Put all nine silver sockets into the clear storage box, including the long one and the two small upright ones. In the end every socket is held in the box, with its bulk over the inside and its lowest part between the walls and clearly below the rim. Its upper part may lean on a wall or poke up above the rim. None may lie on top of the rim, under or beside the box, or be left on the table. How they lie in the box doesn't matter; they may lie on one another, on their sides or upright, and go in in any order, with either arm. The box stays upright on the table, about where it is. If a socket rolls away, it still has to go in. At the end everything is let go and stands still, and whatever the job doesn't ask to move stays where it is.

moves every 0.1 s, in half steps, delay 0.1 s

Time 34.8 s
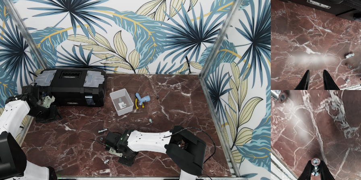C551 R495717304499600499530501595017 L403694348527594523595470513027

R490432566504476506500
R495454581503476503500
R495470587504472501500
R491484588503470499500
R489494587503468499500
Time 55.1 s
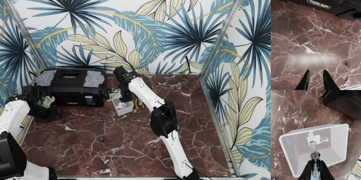C551 R485701385479596520472474593017 L403694348527594523595470513027

R485548512494494506500
R491556507490496503500
R494540506494496504500
R493522508498498506500
R492510510500498506500
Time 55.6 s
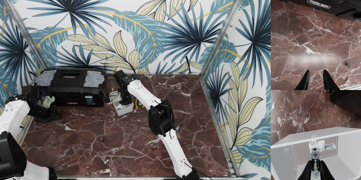C551 R484710385480597514471480594017 L403694348527594523595470513027

R492510510500498506500
R493516508498498506500
R493518508496498505500
R493518508496498505500
R495514509498498506500
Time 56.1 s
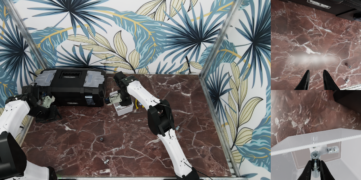C551 R484715384481598512470483594017 L403694348527594523595470513027

R495508509498498506500
R494498511500498506500
R494496511500498506500
R497494509500498506500
R497490509502498507500
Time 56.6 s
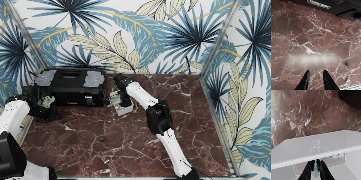C551 R483717385482598511470484594017 L403694348527594523595470513027

R497488509502498507500
R497488508502498507500
R497488508502498505500
R495488507
R494490506
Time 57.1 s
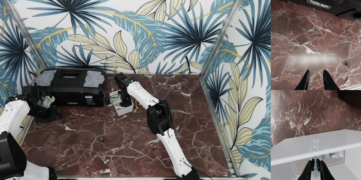C551 R484717385480597511470484594017 L403694348527594523595470513027

R494490504
R497494503
hold
hold
hold
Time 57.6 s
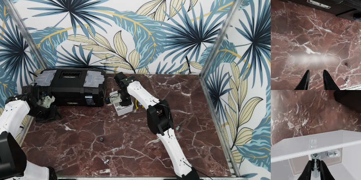C551 R483716386479597512470482594017 L403694348527594523595470513027

hold
R500498500500500500514
R500498500500500500511
R500498500500500500507
hold
hold
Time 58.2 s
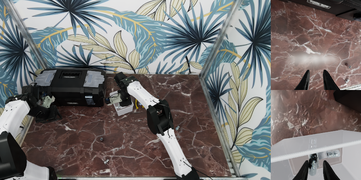C551 R483716386479597512470482594028 L403694348527594523595470513027

hold
R500480500502500501500
R500464500505500504500
R500436500511498506500
R503412499515496505500
R501394492517494506525
R501392485516494503525
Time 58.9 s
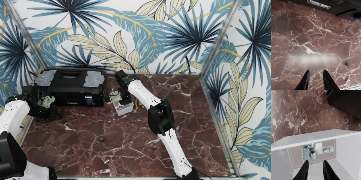C551 R483704387475595518470474592045 L403694348527594523595470513027

R499414460506494496514
R494434439497492490500
R489458416489490483500
R489472403484490480500
R493482398483492477500
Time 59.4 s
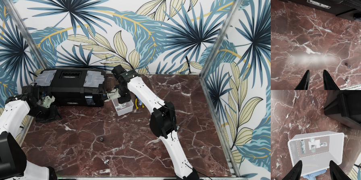C551 R479696376478597513462479590052 L403694348527594523595470513027

R497488398483496475500
R501492401488498479500
R500494403493498483500
R502502403496498486500
R494504413501498490500
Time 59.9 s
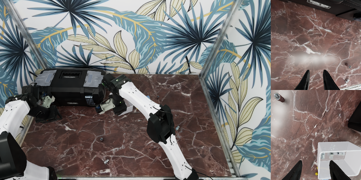C551 R478697356488599503455492589052 L403694348527594523595470513027

R488510420505500493500
R484512425504500495500
R486514425504500495500
R486514425504500495500
R486514423505498493500
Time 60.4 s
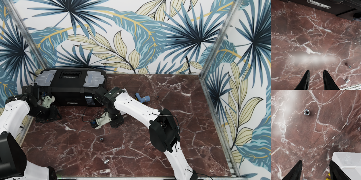C551 R474700339492600501450495587052 L403694348527594523595470513027

R487514421505498493500
R487514421505498493500
R491514421503500492500
R491514421503500492500
R493516421502500494500
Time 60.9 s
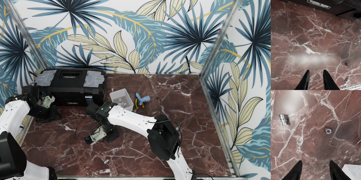C551 R471704324495600500446498584052 L403694348527594523595470513027

R494516420503500492500
R494516420503500492500
R493520421503500492500
R495528422503500492500
R502520450502502494500
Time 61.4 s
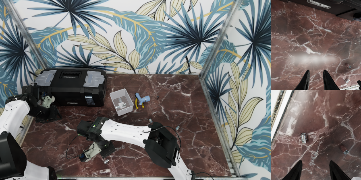C551 R467708308498600498441500581052 L403694348527594523595470513027

R505532466502502494500
R505540479502502494500
R508550477502502494500
R505540479502500494500
R507542486503502492500
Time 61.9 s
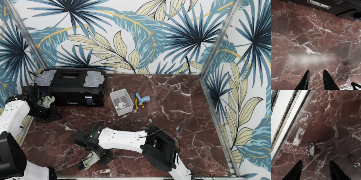C551 R466713302498600498440500580052 L403694348527594523595470513027

R509544493503502492500
R513550494501502492500
R517552493501502490500
R515550494501502490500
R515546494501502490500
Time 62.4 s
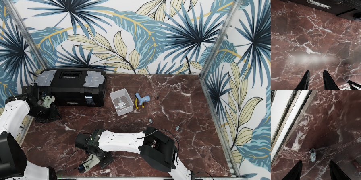C551 R466717302498600498441500580052 L403694348527594523595470513027

R514546496501502490500
R517546495501502490500
R517540493501502490500
R519534494501502490500
R518528496501502490500
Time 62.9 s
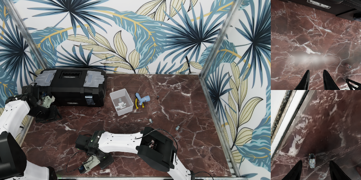C551 R465719302497600499441499580052 L403694348527594523595470513027

R519528494501502490500
R519528494500502487500
R521526495500502487500
R518522496501502490500
R512514496503500492500
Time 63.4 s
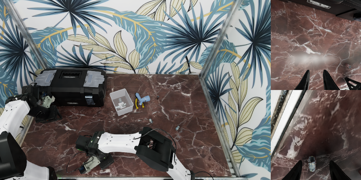C551 R467722302500600499441501581052 L403694348527594523594470513027

R506504496
hold
hold
hold
hold
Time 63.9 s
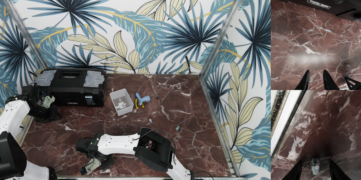C551 R467723301501600500441501581052 L403694348527594523594470513027

R502500501498500499460
R502500501498500499460
R499500502497500501476
R499498502499500502495
R499498502499500502495
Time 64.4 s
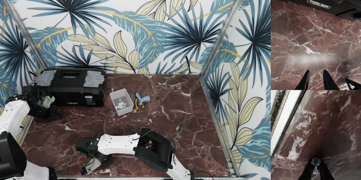C551 R467723301502600500441501581016 L403694348527594523594470513027

R499498502499500502495
R499482502499500502505
R499466502
R500440506501500504500
R497416516504502508500
R498408537504502512500
R501406558506500513500
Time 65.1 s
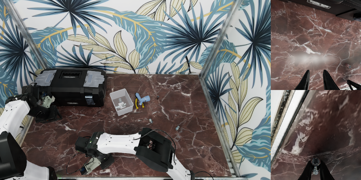C551 R468718302503600499442502581016 L403694348527594523594470513027

R507422577506500513500
R510438582507498511500
R512450582507496511500
R510452582509494511500
R505452582510494514500
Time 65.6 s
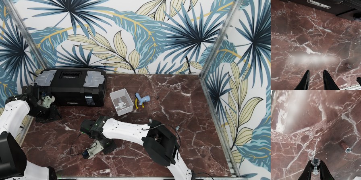C551 R470710318499600501445498583016 L403694348527594523594470513027

R505452584510492514500
R503454584511492512500
R502456585509492511500
R503464584507494511500
R506476580506494508500
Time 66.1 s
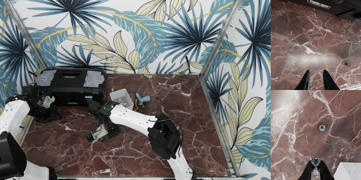C551 R472703338491599507446489583016 L403694348527594523594470513027

R509484577504494506500
R507484577504492506500
R505480578504492508500
R505478578503492510500
R505478576503494510500
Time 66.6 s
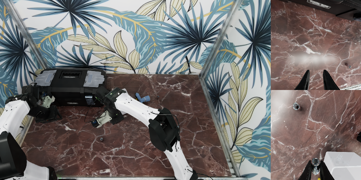C551 R475700355488599510447485583016 L403694348527594523594470513027

R505480576504494508500
R506482574504494508500
R505486576504494508500
R508488575505494510500
R509490577510494514500
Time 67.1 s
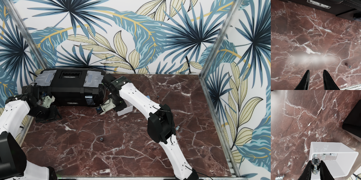C551 R477698372483598513448480583016 L403694348527594523594470513027

R508496575516494516500
R504496580521494520500
R495512583523494521500
R491526581521494520500
R485540562512494515500
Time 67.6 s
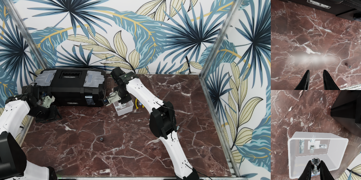C551 R481701385476595521450469581016 L403694348527594523594470513027

R482552545506494508500
R482554528501494504500
R481528519504496506500
R480508516506496508500
R481498517506496508500
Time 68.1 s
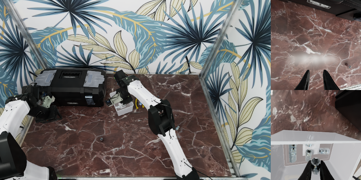C551 R482711388477595518450472582016 L403694348527594523594470513027

R485506514504496508500
R487512513502496505500
R488514511
R488516511501498504500
R487514513
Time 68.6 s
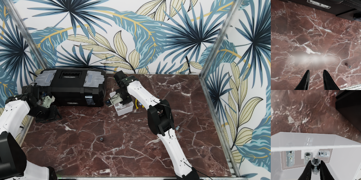C551 R481714388477596517449473582016 L403694348527594523594470513027

R488514511
R488506511502498505500
R487496513504498506500
R488496511504498506500
R490496511504498506500
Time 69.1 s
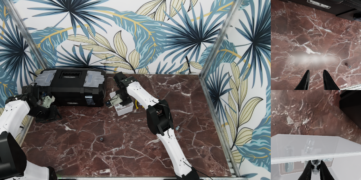C551 R481716388477596516449474582016 L403694348527594523594470513027

R490494511504498506500
R490494511504498506500
R490494509504498506500
R491494507
R494496506
R497498503
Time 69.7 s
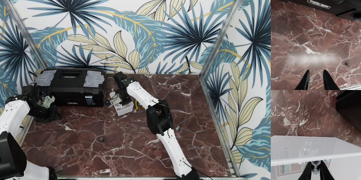C551 R480716389474595517449471581016 L403694348527594523594470513027

hold
hold
hold
R502500501498500499514
R502500501498500499511
